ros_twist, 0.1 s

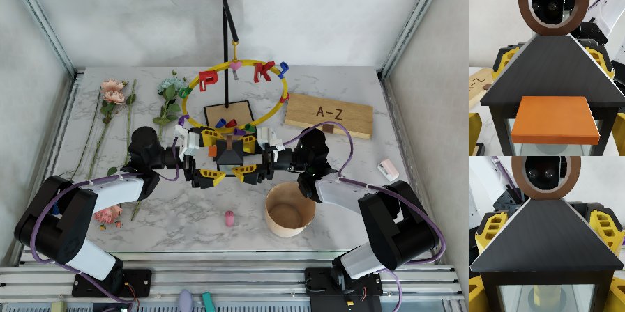R 256 -23 223, 2 100 0, 100 -2 -3, 62. L 260 16 222, 1 -100 2, -100 -1 2, 92. Camera -158 -9 950, 50 -1 -87, -1 -100 1

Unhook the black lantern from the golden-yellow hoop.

right_twist: {linear: {x: 0.010, y: -0.003, z: 0.000}, angular: {x: -0.02, y: -0.01, z: -0.06}}
right_gripper: {position: 0.021}
left_twist: {linear: {x: -0.005, y: -0.003, z: -0.001}, angular: {x: 0.00, y: 0.00, z: 0.00}}
left_gripper: {position: 0.050}
